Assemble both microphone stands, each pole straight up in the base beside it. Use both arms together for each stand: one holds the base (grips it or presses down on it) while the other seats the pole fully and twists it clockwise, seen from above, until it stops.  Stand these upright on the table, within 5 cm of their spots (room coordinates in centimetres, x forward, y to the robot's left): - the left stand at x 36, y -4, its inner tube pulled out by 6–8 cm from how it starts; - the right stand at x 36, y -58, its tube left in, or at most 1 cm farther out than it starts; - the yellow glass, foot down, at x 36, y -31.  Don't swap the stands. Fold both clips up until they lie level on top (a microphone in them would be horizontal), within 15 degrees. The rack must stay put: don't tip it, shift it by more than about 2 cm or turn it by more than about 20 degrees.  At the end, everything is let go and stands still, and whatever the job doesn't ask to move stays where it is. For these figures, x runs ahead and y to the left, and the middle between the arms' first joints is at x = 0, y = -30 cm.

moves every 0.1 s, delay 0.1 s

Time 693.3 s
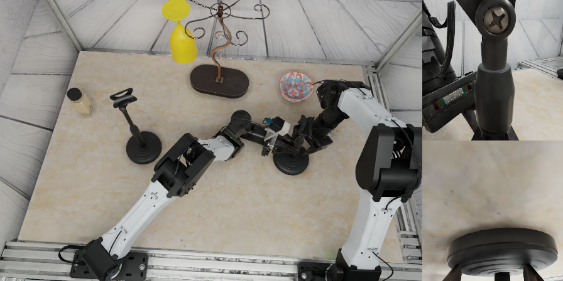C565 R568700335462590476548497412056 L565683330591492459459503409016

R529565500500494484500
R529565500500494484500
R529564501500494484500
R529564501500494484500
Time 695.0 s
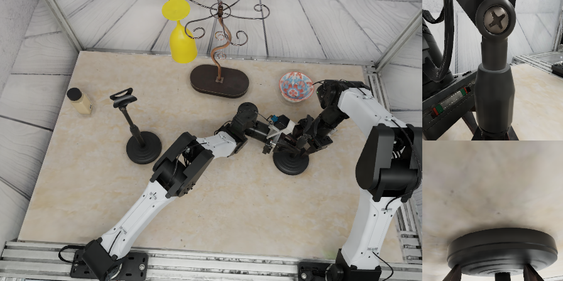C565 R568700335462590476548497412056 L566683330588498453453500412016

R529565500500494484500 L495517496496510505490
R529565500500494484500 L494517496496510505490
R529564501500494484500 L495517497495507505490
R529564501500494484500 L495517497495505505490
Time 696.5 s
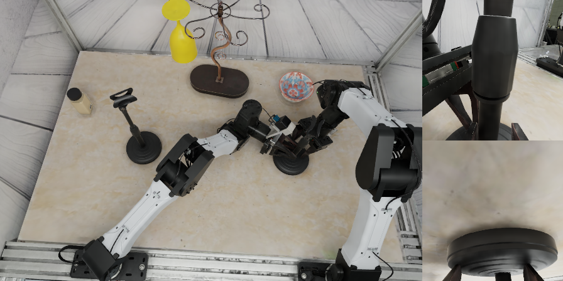C565 R568700335462590476548497412056 L565691329582502443444490418030

R529564501500494484500 L502468504508487493500
R529564501500494484500 L503463504509478493500
R529565500500494484500 L504459506510472492500
R529565500500494484500 L506458507511467491509
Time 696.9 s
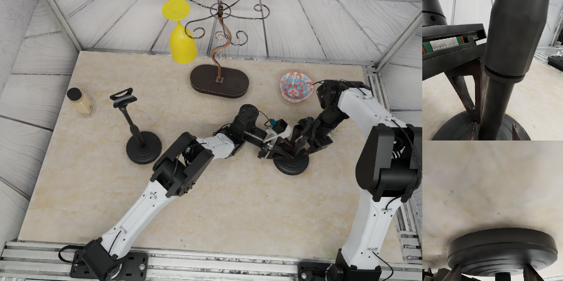C565 R568700335462590476548497412056 L564694329591506460461487409031

R529565500500494484500 L509456506512466490509
R529564501500494484500 L510454508512464489508
R529564501500494484500 L509454511511462490500
R529564501500494484500 L508454513510461490500
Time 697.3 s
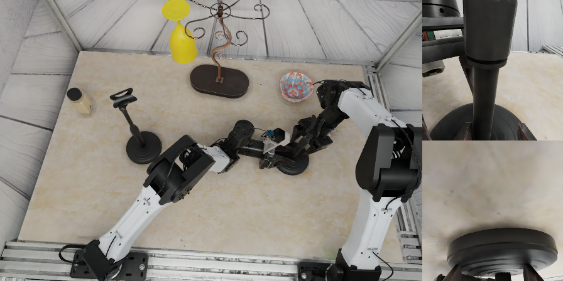C565 R568700335462590476548497412056 L564694328599510486487490401041

R529565500500494484500 L506453515510460490500
R529565500500494484500 L504452516509460490500
R529565500500494484500 L502452517508459490500
R529564501500494484500 L500451517508459489500
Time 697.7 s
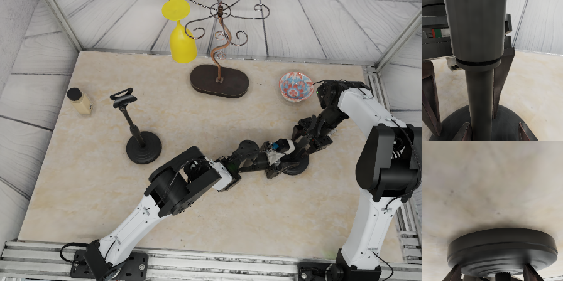C565 R568700335462590476548497412056 L566695328597512521522497402042

R529564501500494484500 L498451518507458489500
R529564501500494484500 L495451518506458489500
R529565500500494484500 L493451518506458488500
R529565500500494484500 L492451518505462488500
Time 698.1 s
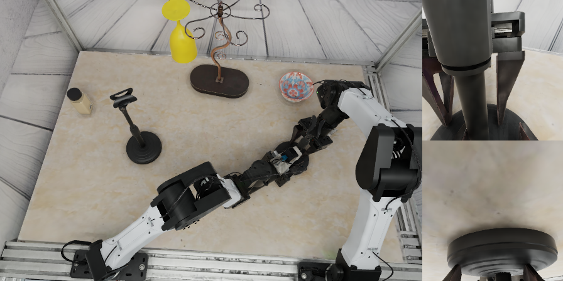C565 R568700335462590476548497412056 L567695328583513554554503416042

R529565500500494484500 L492450519505466487500
R529564501500494484500 L491453519504475487500
R529564501500494484500 L491460517503483488500
R529564501500494484500 L492465513503490489500
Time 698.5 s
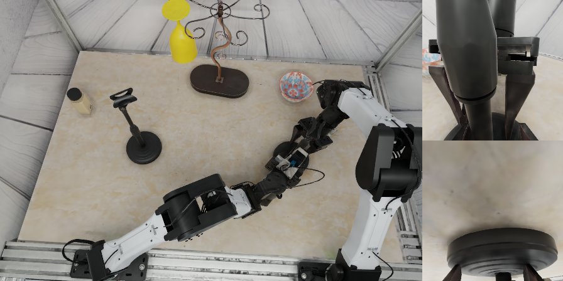C565 R568700335462590476548497412056 L566691330566510575575506434042

R529565500500494484500 L496465509503493488500
R529565500500494484500 L498464507503495488500
R529565500500494484500 L499464506503496488500
R529564501500494484500 L499465507503497488500
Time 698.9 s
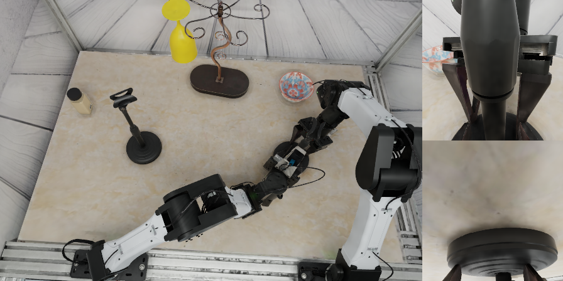C565 R568700335462590476548497412056 L565692331563510577577507436042

R529564501500494484500 L500464506503497488500
R529564501500494484500 L500464506503497488500
R529565500500494484500 L500464505503497488500
R529565500500494484500 L500464505503497488500
R529565500500494484500 L500465505503497488500
R529564501500494484500 L500464505503497488500
R529564502500494484500 L500464506503497488500
R529564501500494484500 L500464506503497488500
R529565500500494484500 L500464506503497488500
R529565500500494484500 L500464505503497488500
R529565501500494484500 L500464505503497488500
R529564501500494484500 L501465504503498488500
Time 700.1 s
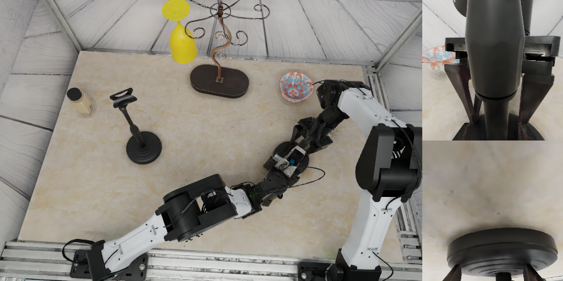C565 R568700335462590476548497412056 L565691331562510578577507437042

R529564501500494484500 L501466504503498488500
R529565500500494484500 L501466504503498488500
R529565500500494484500 L501466504502498489500
R529565500500494484500 L501466504502499489500
R529564501500494484500 L501467504503499489500
R529564501500494484500 L501467503503499489500
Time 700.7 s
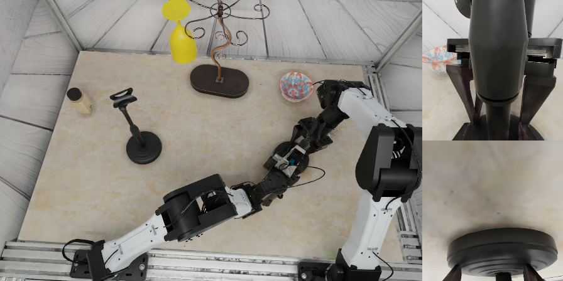C565 R568700335462590476548497412056 L565691332562510578578506437042

R529564501500494484500 L503467503503499489500
R529565500500494484500 L505467505503499489500
R529565500500494484500 L505467505503499489500
R529565500500494484500 L504469504503499490500
R529564501500494484500 L502474502502499491500
